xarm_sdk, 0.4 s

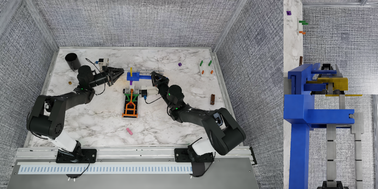R 366 -93 211, 88 47 0, 0 -1 100, 21. L 380 72 224, 43 -91 -1, -1 -2 100, 8. Camera -144 -15 923, 48 -2 -87, -1 -100 2
right.set_servo_cartesian([365.7, -93.2, 211.2, 89.8, -0.5, 118.2])
right.set_gripper_position(196)
left.set_servo_cartesian([380.3, 71.5, 224.4, 90.6, -0.8, 25.1])
left.set_gripper_position(76)

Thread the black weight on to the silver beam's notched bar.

right.set_servo_cartesian([366.4, -81.2, 212.2, 89.6, -0.7, 117.9])
right.set_gripper_position(0)
left.set_servo_cartesian([380.2, 71.5, 224.5, 90.5, -0.9, 25.1])
left.set_gripper_position(72)
